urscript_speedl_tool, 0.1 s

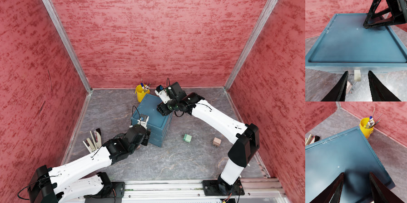R 52 645 506, -42 76 50, 76 -1 65, 54. L -41 688 388, 33 54 78, 92 1 -39, 42. Camera 880, 0 76 65, 100 0 0

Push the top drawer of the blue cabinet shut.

speedl(in_tool([0.000, 0.000, 0.000, 0.00, 0.00, 0.00]), a=5) # right
rq_move(100) # right
speedl(in_tool([0.000, 0.000, 0.000, 0.00, 0.00, 0.00]), a=5) # left
rq_move(136) # left
